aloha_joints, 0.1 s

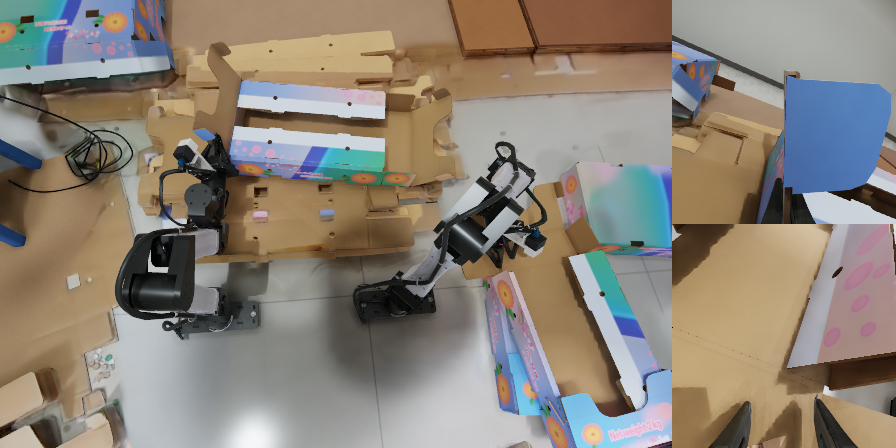R joints -48 104 70 -81 47 113, 69 -493 124, -74 -27 -62, -44 89 14, 43. L joints -7 84 19 74 -2 -24, 388 192 232, 98 -7 16, -13 -90 41, 3. Camera -151 -29 1017, 36 -6 -93, -8 -100 3
[-0.115, 1.470, 0.326, 1.299, -0.036, -0.423, 0.03, -0.843, 1.823, 1.223, -1.419, 0.826, 1.973, 0.47]

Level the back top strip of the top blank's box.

[-0.115, 1.470, 0.326, 1.299, -0.036, -0.423, 0.00, -0.852, 1.832, 1.205, -1.420, 0.852, 1.976, 0.46]
